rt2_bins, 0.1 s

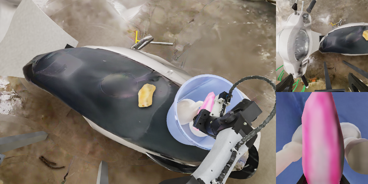R 423 -401 1024, 7 6 -100, -3 -100 -7, 46. L 275 271 1321, 48 -1 -87, -3 -100 -1, 93. Camera 280 -104 1853, 16 -6 -99, 44 -89 13

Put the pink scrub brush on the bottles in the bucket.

0 129 128 129 128 127 128 251 128 128 128 128 128 128 0
